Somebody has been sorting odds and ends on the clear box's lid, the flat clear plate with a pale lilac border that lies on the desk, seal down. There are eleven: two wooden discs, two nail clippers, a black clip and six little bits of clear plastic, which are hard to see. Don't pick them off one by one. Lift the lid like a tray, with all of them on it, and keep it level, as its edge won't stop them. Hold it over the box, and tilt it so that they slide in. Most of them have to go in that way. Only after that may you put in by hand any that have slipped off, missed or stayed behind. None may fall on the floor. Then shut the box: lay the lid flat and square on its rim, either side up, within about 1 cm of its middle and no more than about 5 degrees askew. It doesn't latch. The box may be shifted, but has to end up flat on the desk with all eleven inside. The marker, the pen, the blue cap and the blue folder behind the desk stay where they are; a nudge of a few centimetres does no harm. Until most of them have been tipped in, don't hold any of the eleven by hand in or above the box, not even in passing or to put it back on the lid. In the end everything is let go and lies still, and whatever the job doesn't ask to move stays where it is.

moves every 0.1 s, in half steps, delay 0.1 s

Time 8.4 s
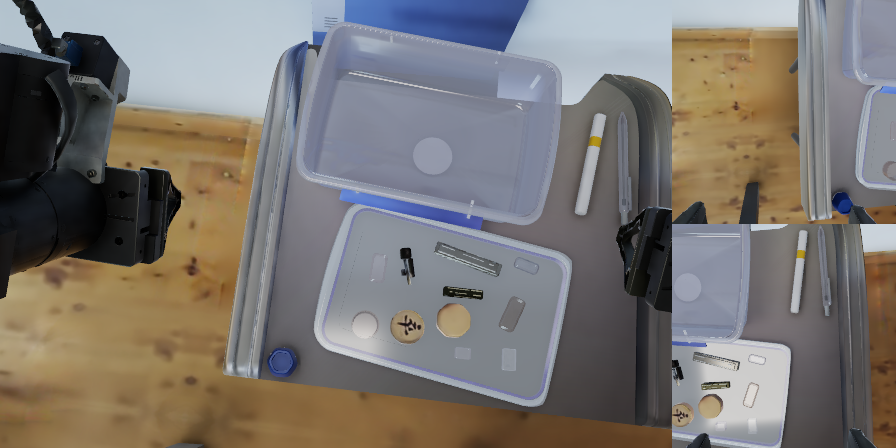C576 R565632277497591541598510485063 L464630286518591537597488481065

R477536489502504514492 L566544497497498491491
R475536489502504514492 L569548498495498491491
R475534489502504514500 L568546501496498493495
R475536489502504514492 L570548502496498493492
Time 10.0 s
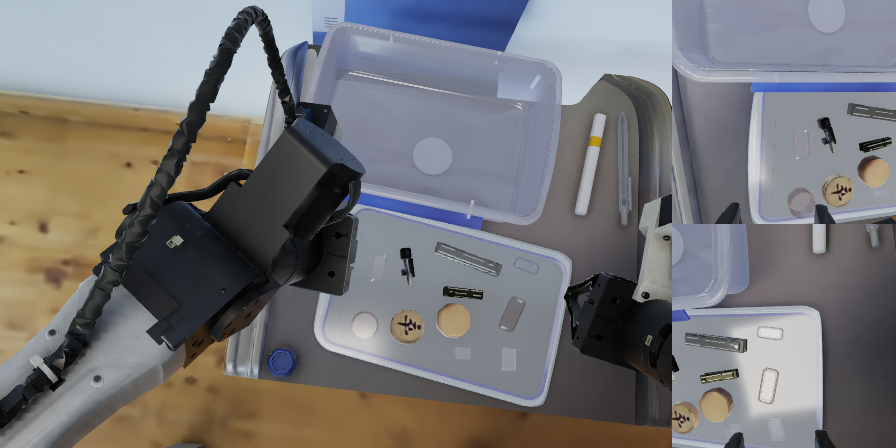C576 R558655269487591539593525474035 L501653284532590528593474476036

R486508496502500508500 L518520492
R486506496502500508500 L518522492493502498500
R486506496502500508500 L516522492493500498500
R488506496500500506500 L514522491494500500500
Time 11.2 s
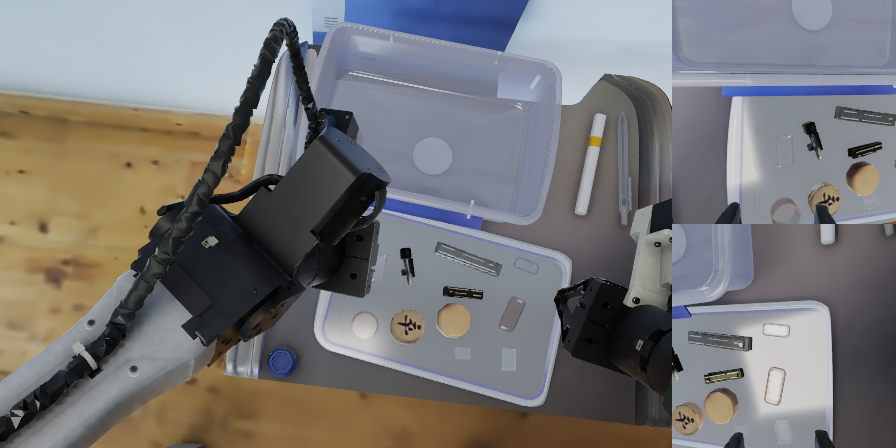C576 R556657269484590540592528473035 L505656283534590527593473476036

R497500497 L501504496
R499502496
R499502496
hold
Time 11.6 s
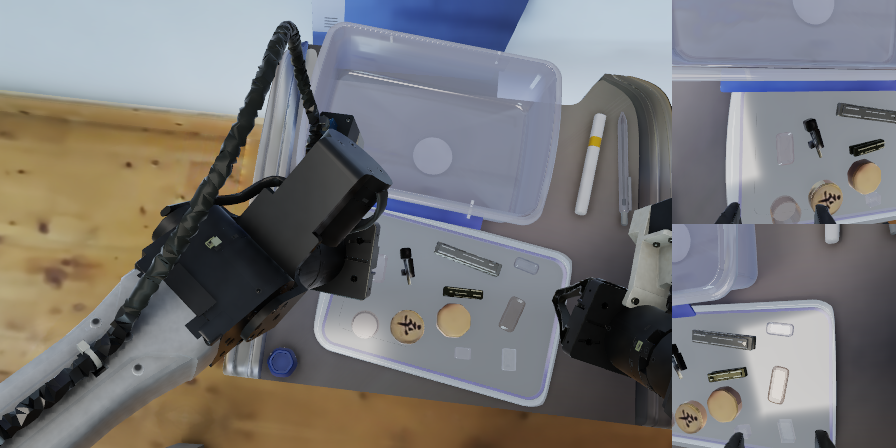C576 R556657268483590540592529473035 L505656283534591526593472476036

hold
hold
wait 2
L499504504501504497500
L501508510503508497500
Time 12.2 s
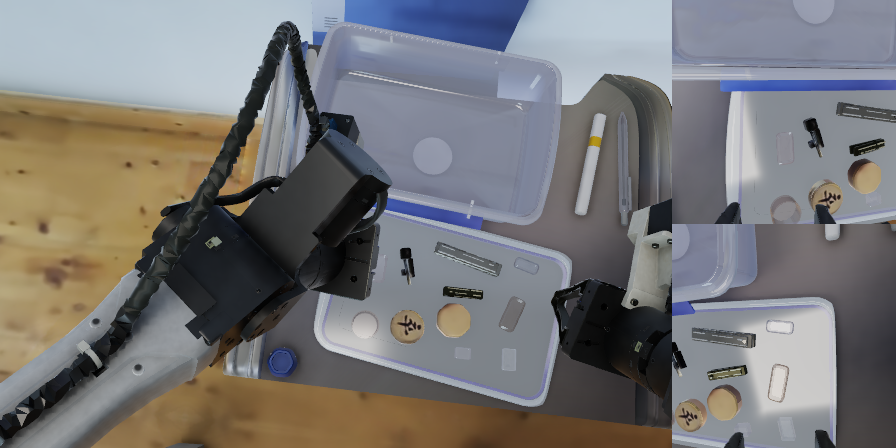C576 R556657268483590539592529473035 L505657282534591525593472476036

L506522523506514494500
L508530537511522490500
L511536551515524489500
L517534558518528486500
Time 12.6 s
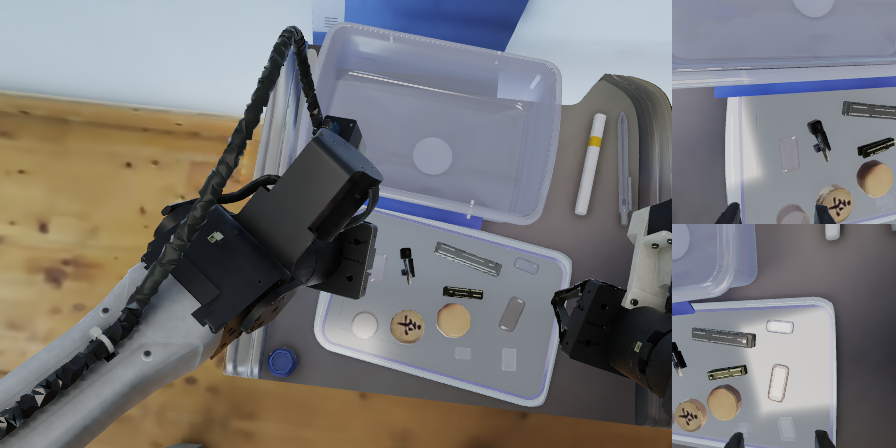C576 R556657268483590539592529473035 L504663285537590523591471469036

L532516559518524486500
L541504560517518488500
L546492556513512489500
L548478556511508490500
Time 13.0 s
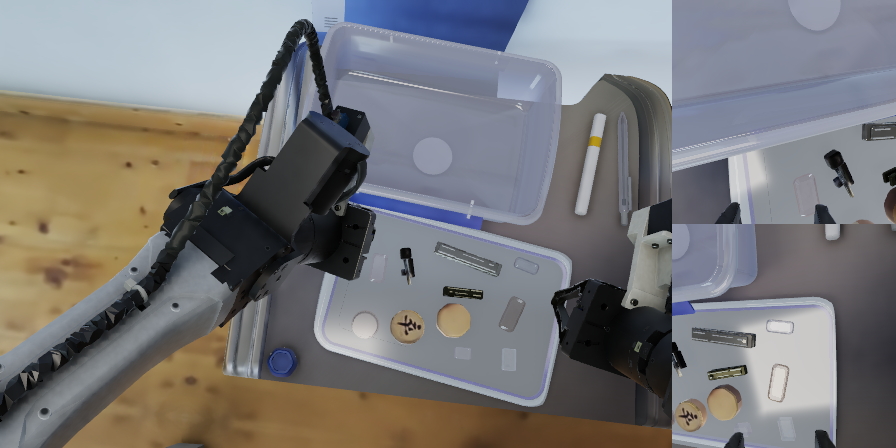C576 R556657268483590539592529473035 L507670290541589522587470461036

L543468553511506490500
L536470547512504492500
L528476539509502495500
L524480534509502495500
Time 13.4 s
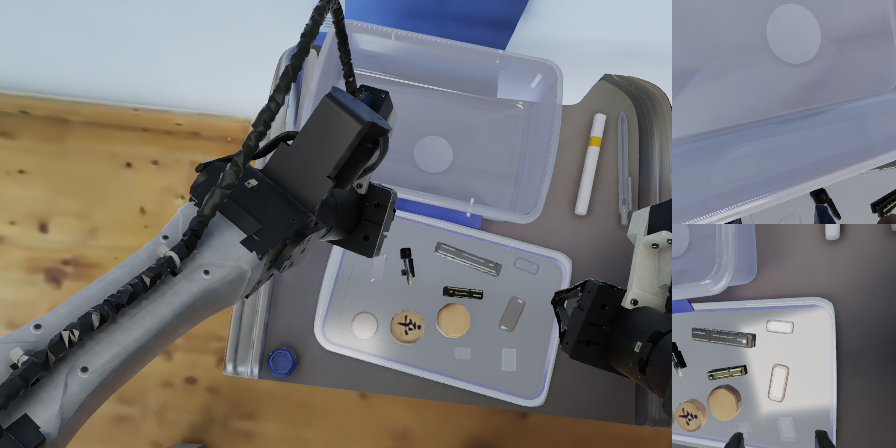C576 R556657268483590539592529473035 L512669295543588523586469459036

L524478534509502495500
L523478530509502495500
L525478532509502495500
L525478532507502496500
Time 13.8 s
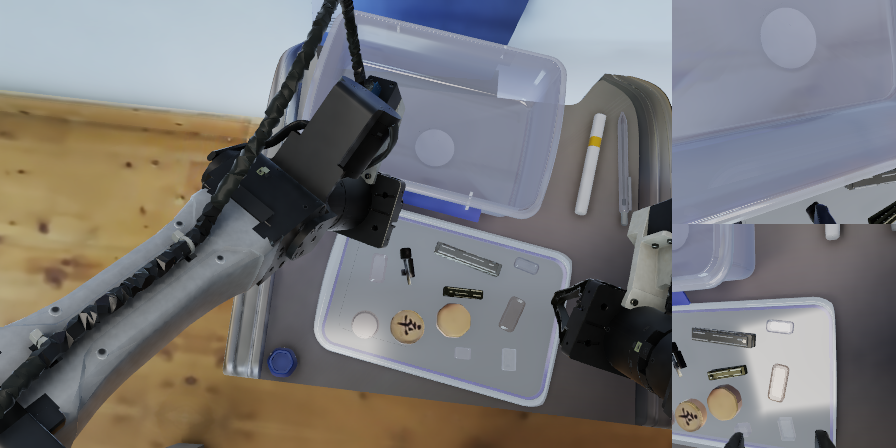C576 R556657268483590539592529473035 L514669297543587523586469459036

L520480529507502496500
L514480525507502496500
L510480518507502496500
L509480516507502496500
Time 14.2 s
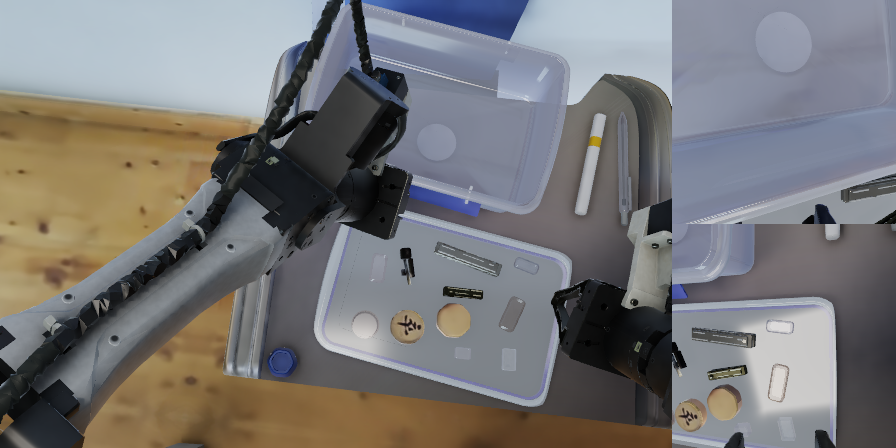C576 R556657268483590539592529473035 L515668299543587523586469459036

L511480515507502496500
L511480515507502496500
L511482515507502496500
L508486512505502496500
L505492509
L502496506
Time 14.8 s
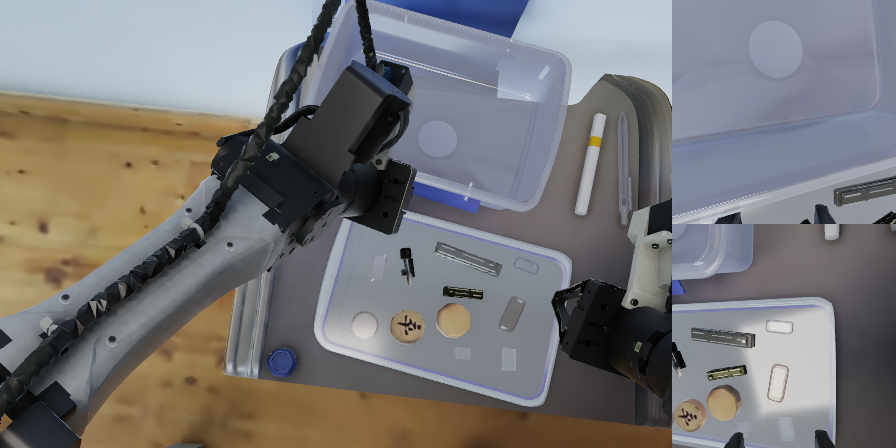C576 R556657268483590539592529473035 L516666300545586524585468458036

L502496506
L501498504
L501498504
L499500504
L499500504
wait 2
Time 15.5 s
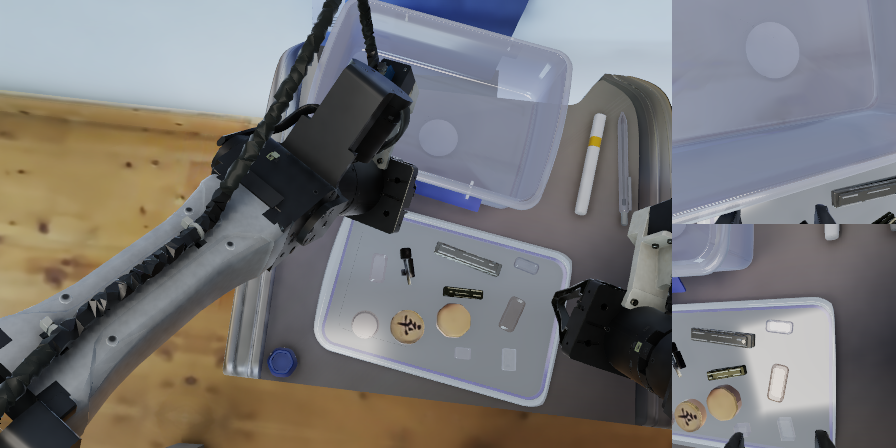C576 R556657268483590539592529473035 L517666300545586525584468457036

hold
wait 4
R502502506501494502500 L497500497
R503506509501490502500 L496500493502502499500
R507516521500478506509 L491500484503508495508
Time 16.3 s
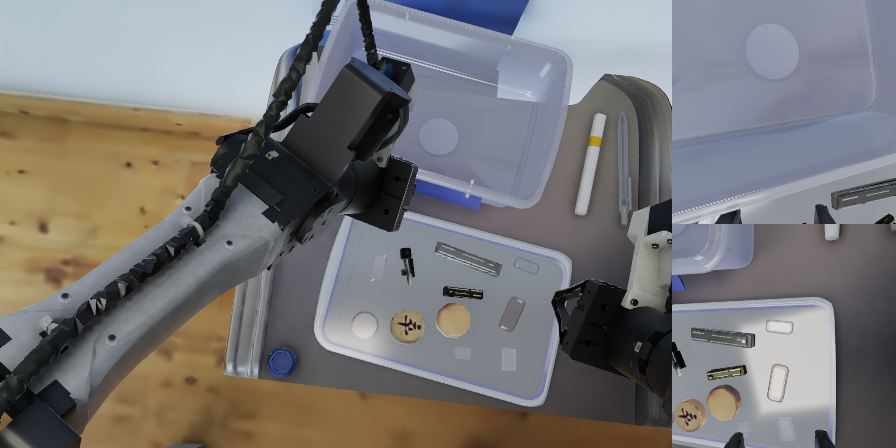C576 R556658268483591538592529474035 L517666301545585525584468457036

R507522534501466510509 L487498473502514493508
R508526544507454515514 L480500465503518491515
R505520553514446517509 L481492460504522488510
R505512559523442518514 L486494463506524485515
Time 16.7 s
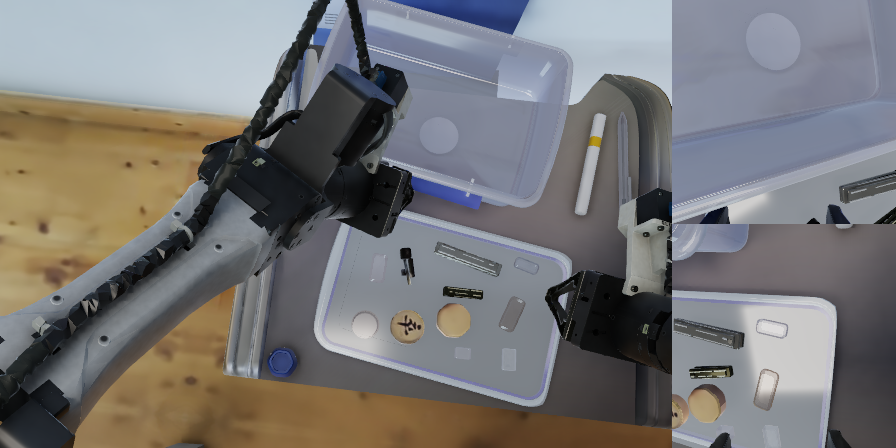C576 R558665271472591530593534486052 L514668299549584524581466452052

R504510562527440518509 L490500470506524485510
R504514558529440518514 L493508477506524485514
R504516556530442520509 L493514479506526485509
R500520551527448518511 L501518483506524485511
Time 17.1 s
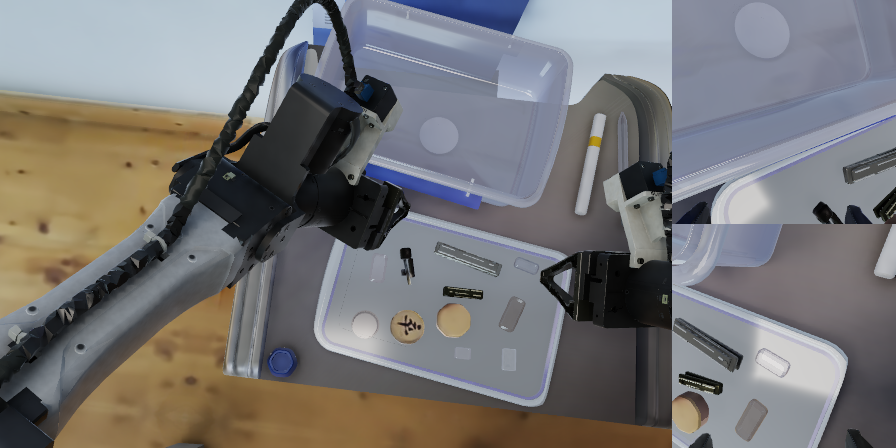C576 R560670278457586526590541512069 L512669298557580522574463443069

R494522546527454518506 L510524484504522486507
R481526538524466515500 L524538484501518489505
R471530535519476513500 L533554485498514494500
R471528528514486510500 L531556486497508497500
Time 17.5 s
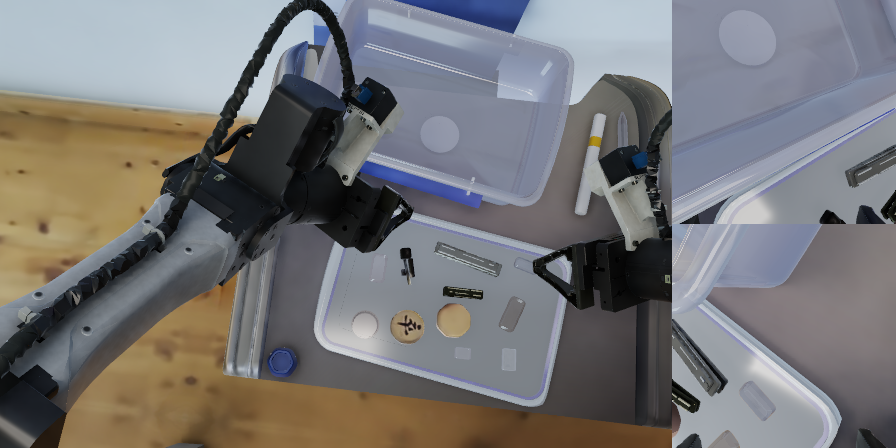C576 R560676283448582525584544531075 L514673299562576520568461438076

R472530518509492510500 L528548489497506499500
R478526503505496509500 L521530487499506496500
R482520497503498509500 L510524480
R482512485499496511500 L500516462492512501500
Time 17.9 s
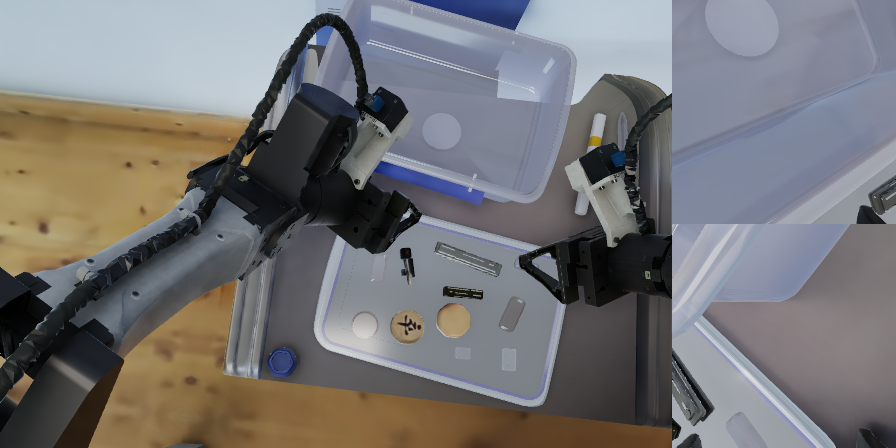C576 R557680285448581526583543535075 L517678300563575519566461436076

R479506473496492512500 L493514447487518504500
R476504458491488511500 L483512430477528507500
R471504442485484511500 L474510414470536512500
R467502431483482512500 L474504408470532510500
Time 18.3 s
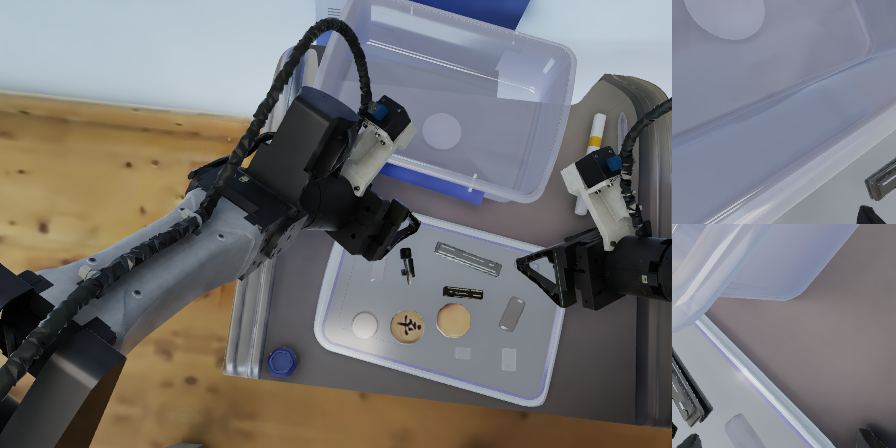C576 R556680284446580526582542540075 L516679296563577511561460432076

R466502423481482513500 L470502402472526509500
R466502421481484513500 L467504399477514506500
R465502419482484510500 L465502394478504505500
R466502421482484510500 L464502392482498504500
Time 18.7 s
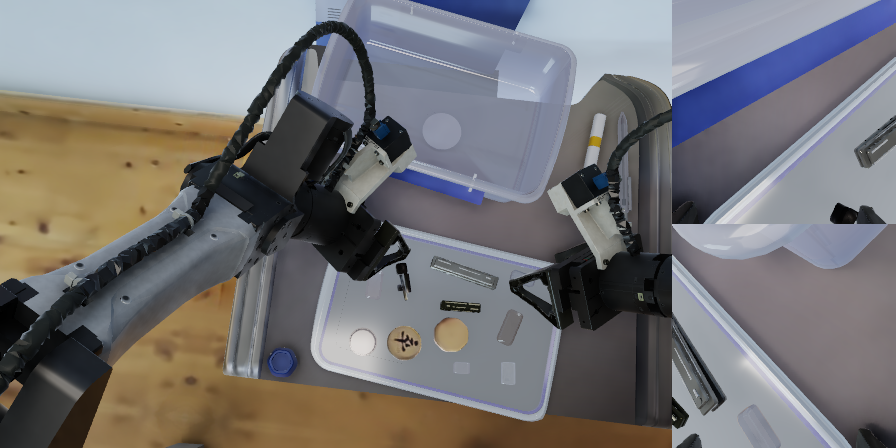C576 R553680278444580520578543545075 L512679288561579502557457430076

R467502420482486508500 L471504398484494503500
R470502428484486508500 L478502415488492502500
R472502433484488508500 L481502430490492501500
R478502446484490508500 L482502451492492502500
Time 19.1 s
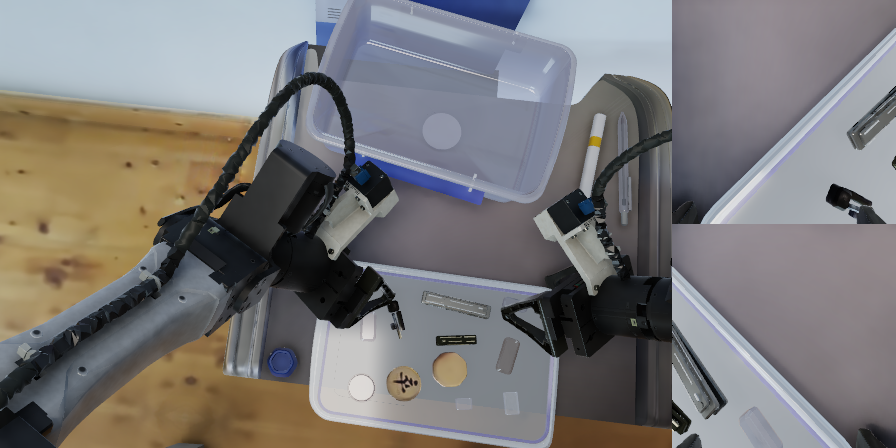C576 R551680271442580516575544550075 L509679277561579500559454433076

R484500457484494508500 L482502466492494502500
R500492466484496508500 L477494480493496504500
R512484473484498508500 L468486492493498504500
R524472471484498508500 L464464506493500504500
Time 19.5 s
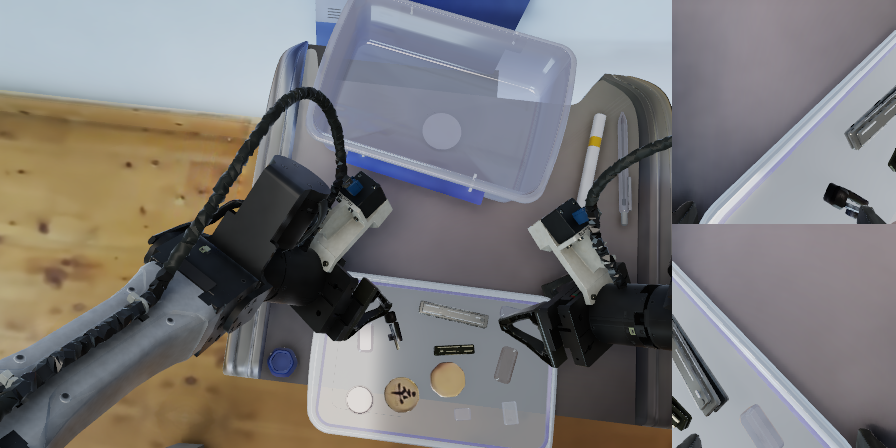C576 R551680269442580513574545550075 L508678275561579501561454435076

R532462477488498508500 L465442520494500502500
R522468478490496508500 L478444511496504499500
R510472465486500509500 L491442505492504501500
R503474453480506511500 L496444501486504502500
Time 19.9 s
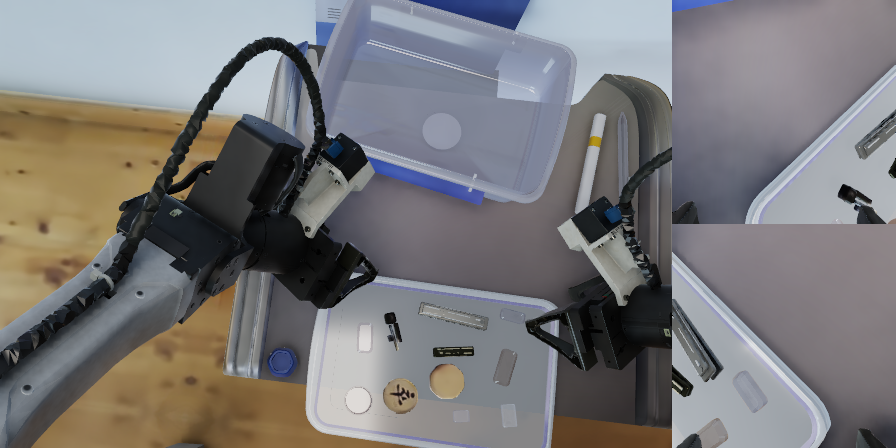C576 R557676268442581513575545549075 L504670284561579505562456436076

R500474456482508510500 L498450501486502502500
R498476450478516509492 L503456509484496501500
R493478446472524511492 L505472509478494505500
R489484434465532514488 L512474517474490504500
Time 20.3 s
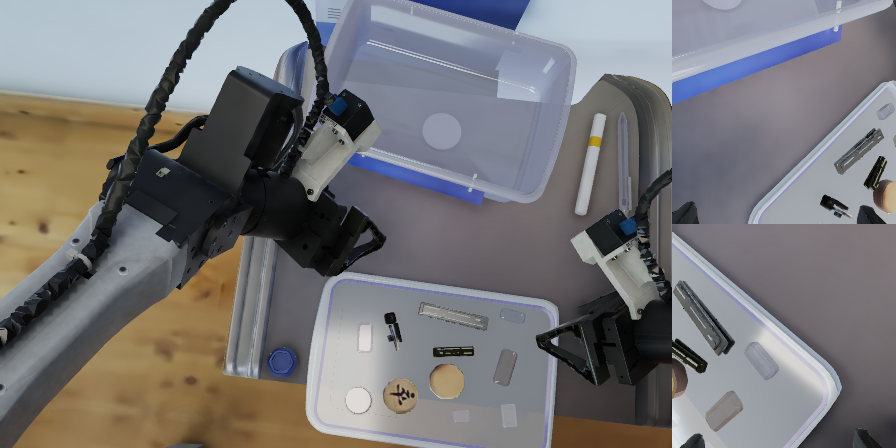C576 R558674263442581511577549540068 L506660291562578507563456436076

R486490425459538516492 L515468527476486504500
R483502415458538518488 L515478533477482506496
R484510413460536519492 L515492533477482506500
R483508430468528517500 L508506518477486507500
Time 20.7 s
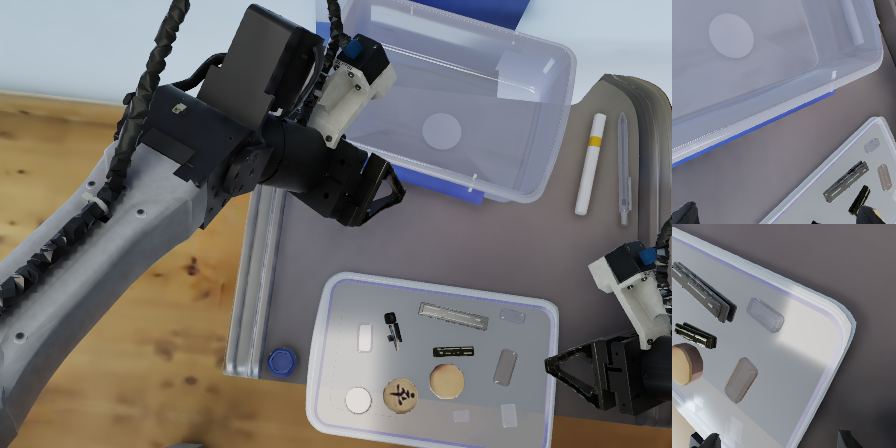C576 R558675253441580510580558516053 L511653301563578508566453442074

R484508440474520517492 L502516512478488509500
R486506450482516514492 L499516509480488511500
R486506450482514514500 L501512510484488509500
R486504456485510513500 L498512507486490509500
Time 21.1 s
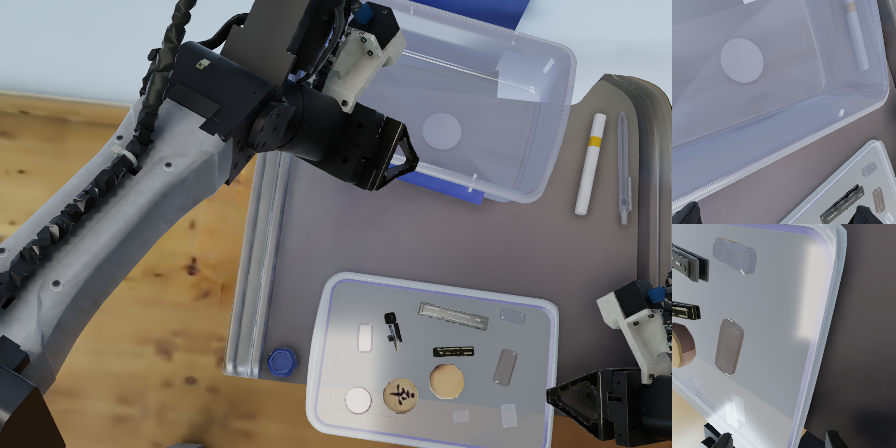C576 R558678245439578510579562501045 L514654307561579508570451447074

R486502465487506513500 L496514501486492509500
R486500469490504514500 L495514497488492508500
R486500471492504513500 L494514496488494508500
R486500471492504513500 L494514494488494508500
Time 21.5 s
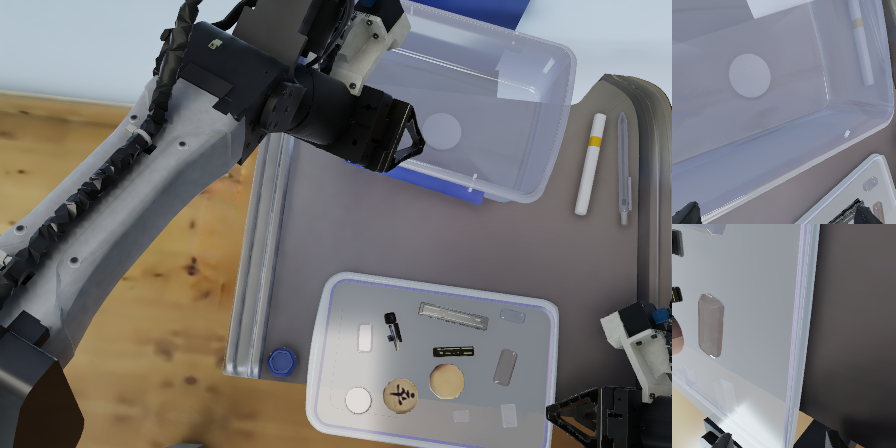C576 R558680242438578509578563495045 L514654309560580509572452450073

R484500471492502513500 L497512497488494508500
R485500473492502513500 L497514497488494508500
R485496480494500513500 L495514491488494508500
R485494486496500512500 L491514486489496506500
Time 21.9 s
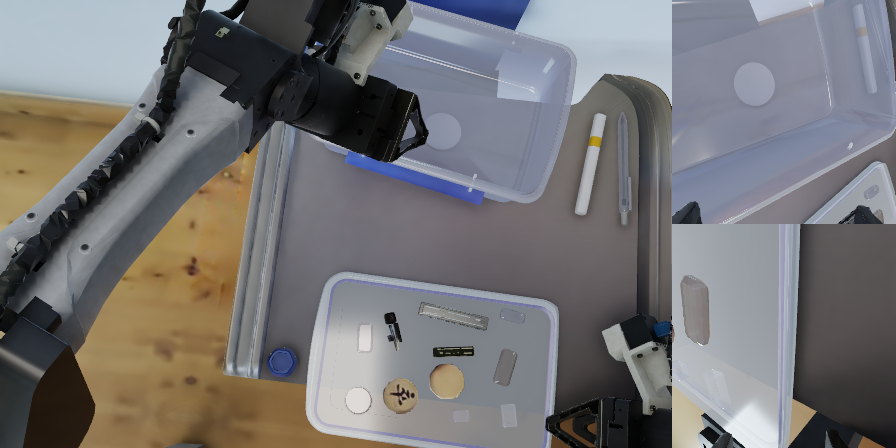C576 R558681239437577509577563492045 L515654312559580509573452451073

R486492488496498512500 L491512480489496506500
R484492490496500512500 L491512480489498506500
R484492490496500512500 L491512480489498506500
R484490490497500511500 L491512480489498506500
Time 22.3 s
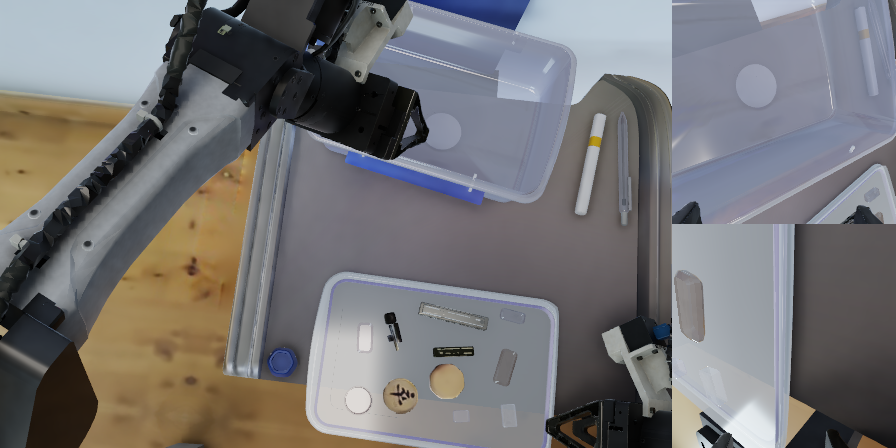C576 R558681239437577509577564492045 L515654312559580509573452452073

R484490490497500511500 L492512482491498505500
R485490492497500509500 L493508485493498504500
R487492494496500508500 L496506489
R492494496 L497506491
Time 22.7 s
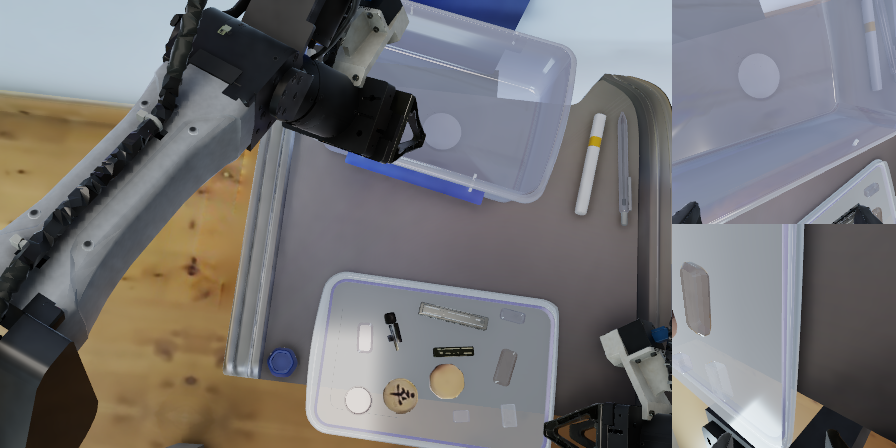C576 R557680238434575508575566491045 L514655311557582507575452455073

R496496499 L500504494
L501502496
hold
hold
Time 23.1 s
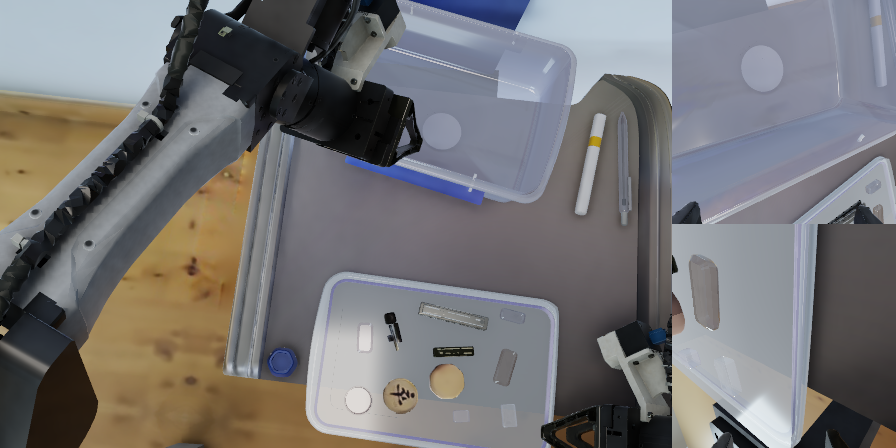C576 R556680237433574507574567490045 L514656310556582506575452456073

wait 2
L501496502
L503502503
L506508504
L512524511
L516538518
L521546518
L523554511
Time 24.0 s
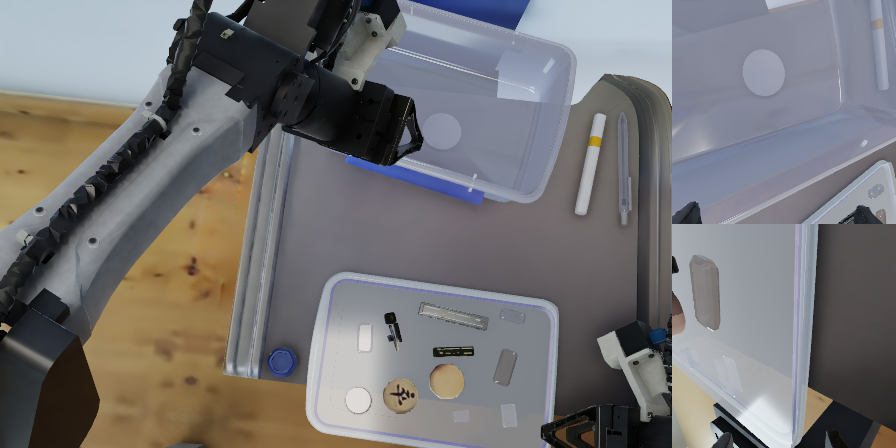C576 R556680237433574507574567490045 L515659311557582507575452455073

L520542491
L517528475
L510520455
L505510439
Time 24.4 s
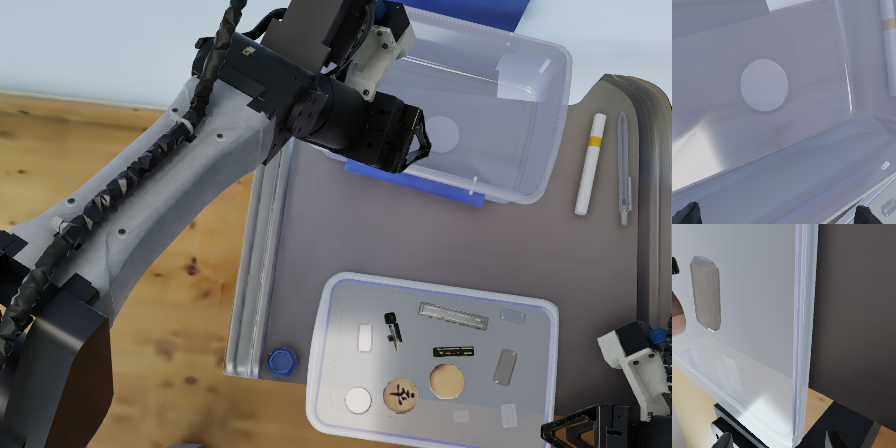C576 R556680237433574507573567490045 L517665309557582507575452454073

L505498444
L507488458
L506476481
L503470497
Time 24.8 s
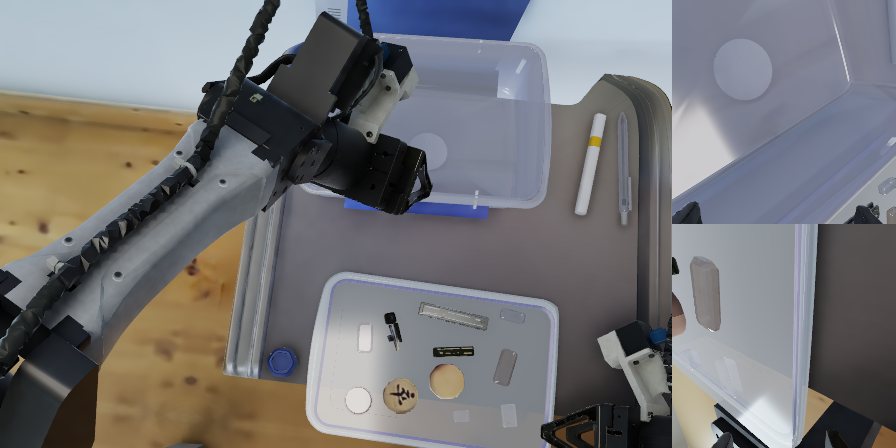C576 R556680237433574507573567490045 L517665300556583505576452456073

L499450511
L495432518
L490422508503498497495
L482426491503498495495
